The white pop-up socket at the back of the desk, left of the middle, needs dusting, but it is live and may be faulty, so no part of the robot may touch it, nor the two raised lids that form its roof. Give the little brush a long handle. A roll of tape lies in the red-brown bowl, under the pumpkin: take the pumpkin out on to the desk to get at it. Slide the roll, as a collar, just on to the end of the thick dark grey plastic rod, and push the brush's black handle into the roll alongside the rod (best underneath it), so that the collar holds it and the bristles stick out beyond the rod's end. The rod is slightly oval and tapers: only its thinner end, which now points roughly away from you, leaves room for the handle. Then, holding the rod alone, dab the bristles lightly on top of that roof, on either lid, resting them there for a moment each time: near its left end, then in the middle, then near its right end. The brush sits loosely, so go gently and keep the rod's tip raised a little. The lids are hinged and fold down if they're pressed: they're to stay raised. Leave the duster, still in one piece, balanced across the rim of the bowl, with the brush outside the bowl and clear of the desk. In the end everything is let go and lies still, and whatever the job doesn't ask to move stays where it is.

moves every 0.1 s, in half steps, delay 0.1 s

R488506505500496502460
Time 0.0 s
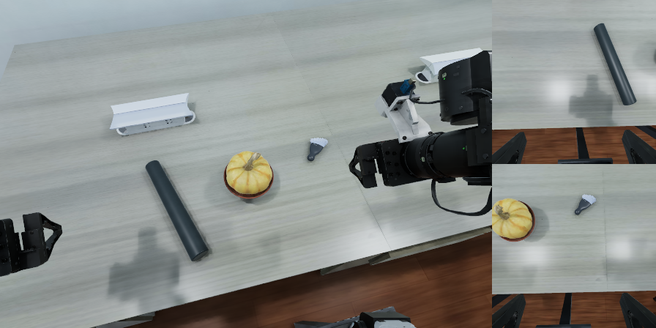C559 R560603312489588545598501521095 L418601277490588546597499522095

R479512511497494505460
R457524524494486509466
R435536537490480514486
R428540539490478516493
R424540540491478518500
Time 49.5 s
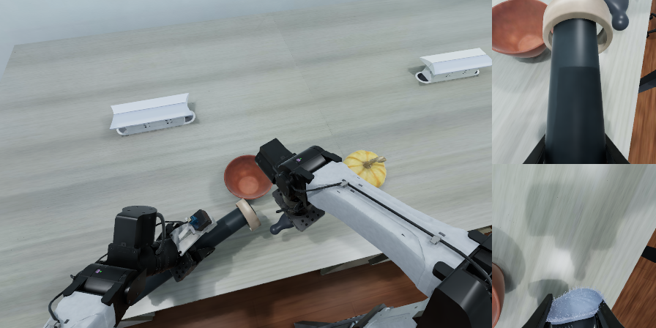C559 R533654306518598511556499417040 L480653288559570540557499418045

R507488498
R507488498
R504488499
R504490501
R501494502
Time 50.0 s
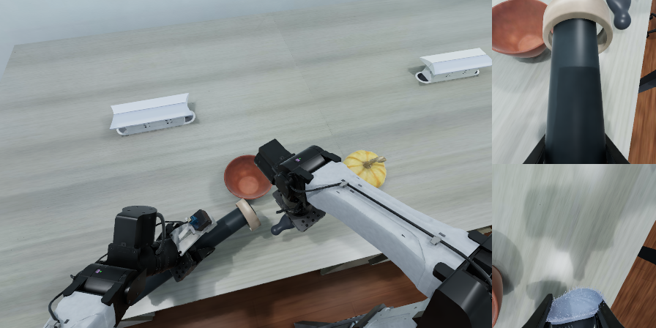C559 R534654305520597511555498417040 L480653288559570540557499418045

R502496500
hold
hold
hold
hold
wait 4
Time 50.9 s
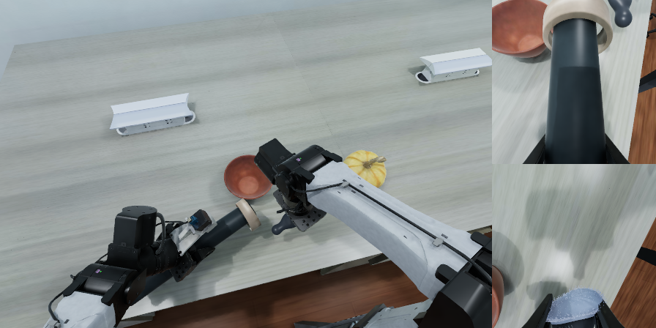C559 R534653305521597512555498417040 L480653288559570540557499418045

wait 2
R493502511
R489502520
R478506540
R473514549496498499490
R477522544495498497490
R480522536495496497490
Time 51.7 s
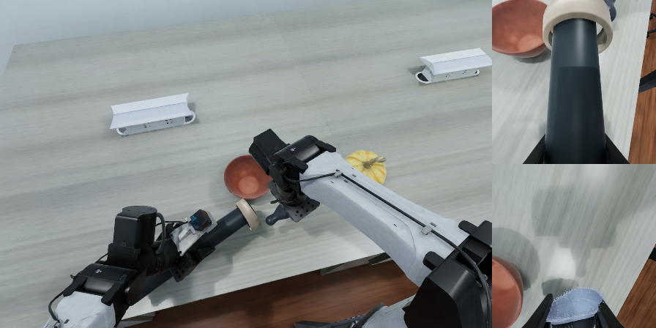C559 R530652311519597514555501417040 L480653288559570540557499418045

R484518529495496497490
R487516528495498497490
R490518522495498497490
R495518513493498496490
R496518509493498496490
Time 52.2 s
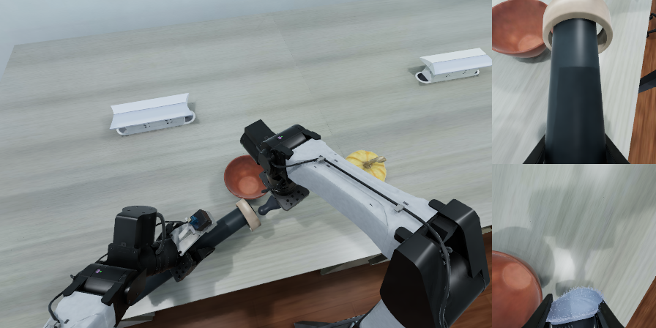C559 R526652317519597515556502417040 L480653288559570540557499418045

R494518509493498496490
R489518510493498496490
R494518507493498496490
R495520503493500496490
R497520497493500496490
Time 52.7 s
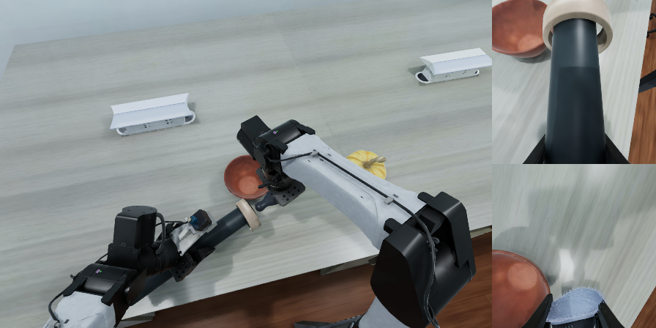C559 R525652320519597515556502417040 L480653288559570540557499418045

R499520498493500496490
R499518498495498497490
R499518498495498497490
R499518498495498497490
R499518498495500497490
R499516498495500497490
R499510498
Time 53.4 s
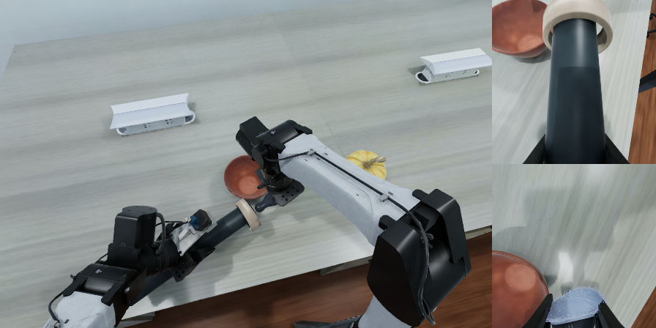C559 R524654320520597513556500417040 L480653288559570540557499418045

hold
hold
hold
hold
hold
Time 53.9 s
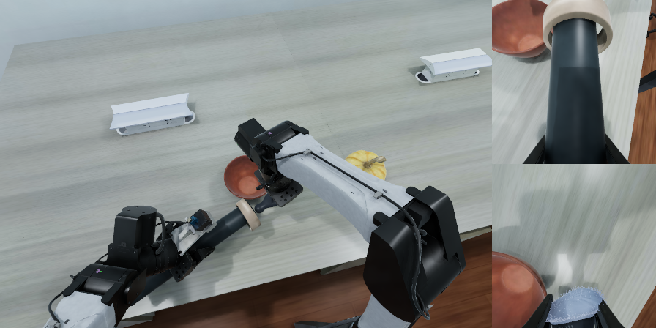C559 R524655319521597512557498418040 L480653288559570540557499418045

hold
R498500500
R496500499
R491502496
R485504492
R481506487
R477506484
R476508481
R474508481
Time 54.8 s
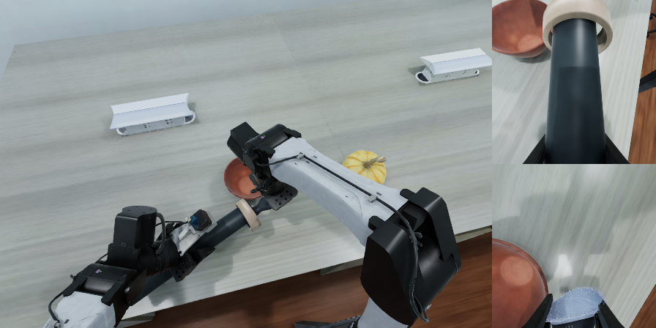C559 R521655317521597513557498418040 L480653288559570540557499418045

R474508481
R476508481
R485506488
R488506489
R488506491498504501490
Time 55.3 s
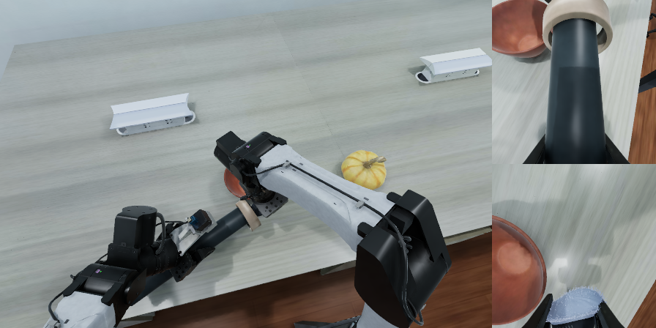C559 R516656314521597513558499418040 L480653288559570540557499418045

R486506488
R486508488497502503490
R487508486495502505490
R490508489495502505490
R492508492495502505490
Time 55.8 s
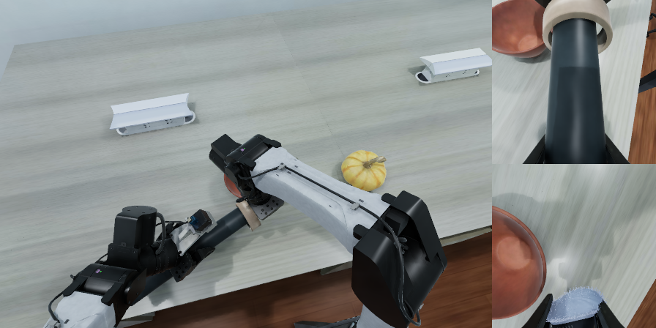C559 R513656312520597513557499418040 L480653288559570540557499418045

R495508495495502505490
R495510495494500507490
R497510495494500507490
R497510495494500507490
R497510497494500507490
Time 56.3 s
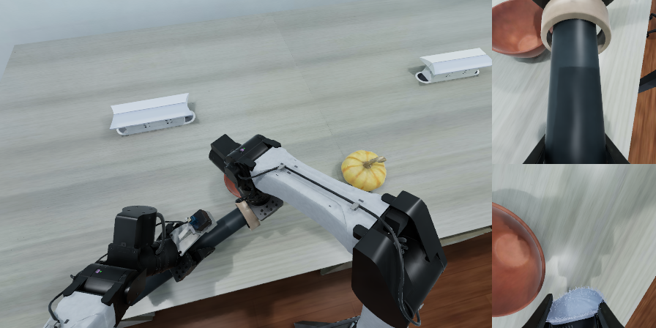C559 R513656312519598511557499418040 L480653288559570540557499418045

R497510497494500507490
R497510497495500505490
R497510497497500505490
R497510497
R499508498
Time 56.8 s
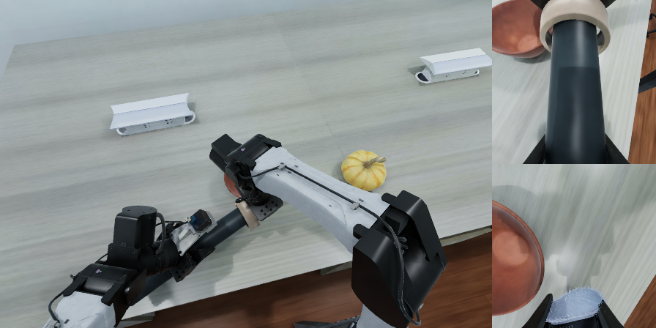C559 R512657311517598510557498418040 L480653288559570540557499418045

R500504500
L501498502
L501498502
L501498502
L501498502
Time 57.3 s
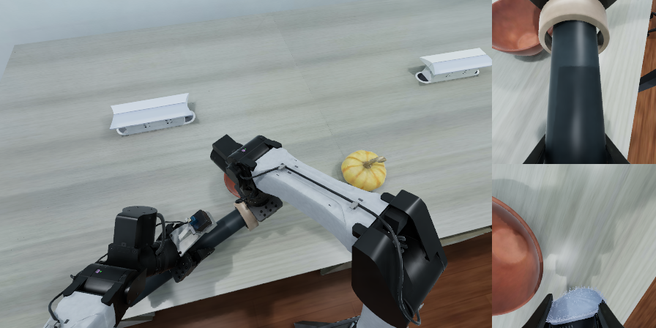C559 R512658311515598509557498418040 L479654288559570540557499418045

L501496502
L501496502
L501496502
L501498502
L501498502
R502498500 L503496503
L503498503
R500496498501500496490 L501498502
R499496498 L501498502
R499496498503500495490
R499496498503500495490 L504498501
R499496498
R497496497
R495498495500500498490
R495500495498500501490
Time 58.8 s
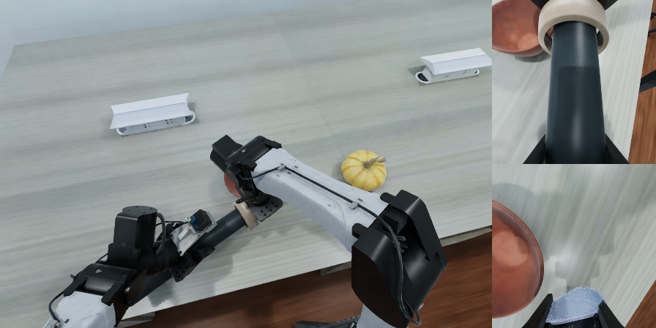C559 R512658312517598510557499418040 L480653288559570540557499418045

R495500495
R497500497
R497500497
R497500497
R497500497
R497500497
R497500497
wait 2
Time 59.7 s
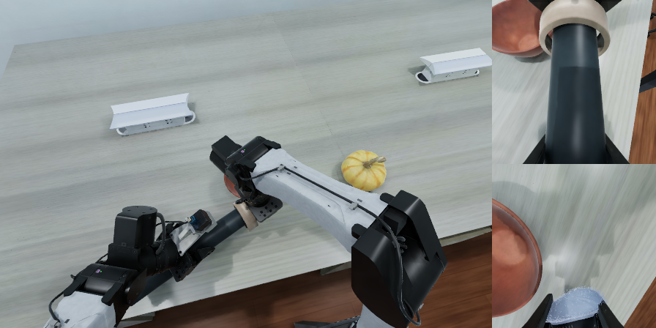C559 R512658311517598509557498418040 L480653288559570541557499418045

hold
hold
R498500501500500502524
R500500502500500500524
R500502502500500500522
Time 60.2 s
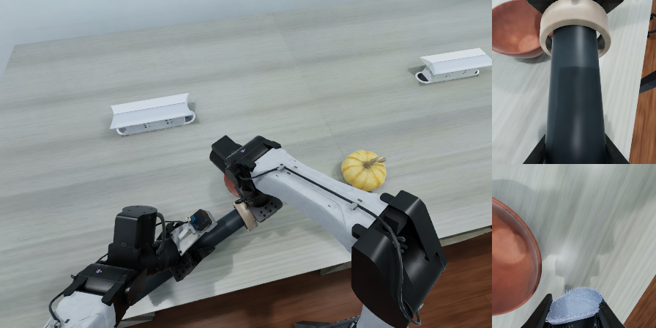C559 R512658311516598509557498418052 L480653289559569541557499418045

L496502499
L496502499
L494502499
R505496503 L496502499
R509492506 L496502499
R515474512502500500500 L496502499
R523460516 L496502499
R535438523509500504500 L496502499
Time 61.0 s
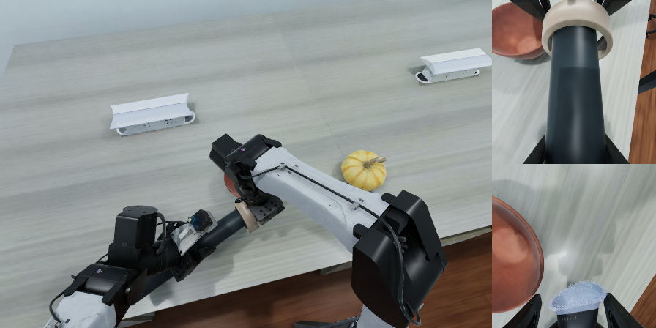C559 R512657311516598509557498418063 L480653288560569540557499418045

R543422525516500508500
R538422520518498509500
R539414524526494511500
R542416531529490509500
R538430530527490507500 L498500500
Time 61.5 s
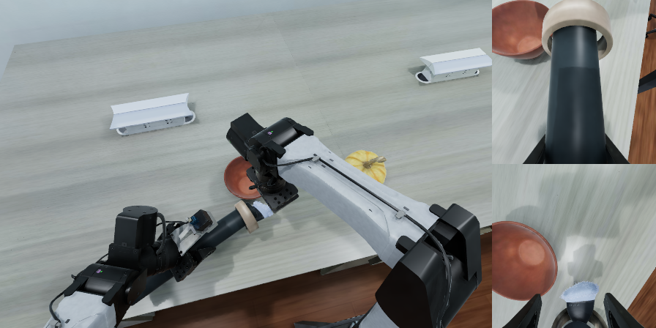C559 R518645316510598516556508417063 L480653288560569540557499418045

R535446540530480504500 L490496506500496502490
R530462545532470498500 L482492512500492502490
R528474552533460494500 L469484523502488500490
R525474562535456492500 L456474534504482501490
R520474567539454491500 L445464548506476501490
